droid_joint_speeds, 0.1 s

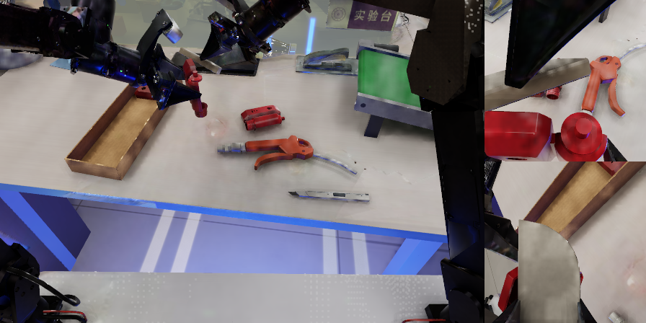R joints 30 123 117 -49 -39 9, 400 59 187, 4 77 -63, 57 -54 -62, 39. L joints -11 90 61 -17 44 38, 365 101 162, 33 -78 -52, -92 -39 0, 68. Camera -143 -15 491, 69 3 -73, 2 -100 -2

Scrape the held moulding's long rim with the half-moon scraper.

[-0.05, 0.00, -0.01, -0.02, -0.01, -0.05, 1.00, 0.00, 0.00, 0.00, 0.00, 0.00, 0.00, 0.69]
